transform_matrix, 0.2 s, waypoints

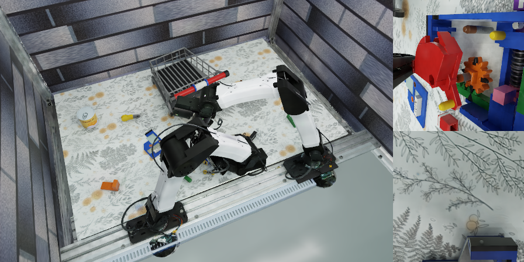R 242 72 64, 22 11 -97, 49 -87 1, 7. L 146 59 66, 77 25 -59, -50 -33 -80, 16. Camera -344 303 955, 55 -22 -81, -38 -92 0
right matrix: 0.842 0.492 0.221 0.242 0.479 -0.871 0.110 0.072 0.247 0.013 -0.969 0.064; gripper: 0.007
left matrix: 0.394 -0.504 0.768 0.146 -0.909 -0.335 0.247 0.059 0.133 -0.796 -0.590 0.066; gripper: 0.016

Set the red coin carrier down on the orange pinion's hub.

right matrix: 0.839 0.497 0.221 0.241 0.481 -0.868 0.125 0.073 0.254 0.001 -0.967 0.069; gripper: 0.001
left matrix: 0.394 -0.503 0.769 0.146 -0.909 -0.335 0.247 0.059 0.134 -0.797 -0.589 0.066; gripper: 0.017
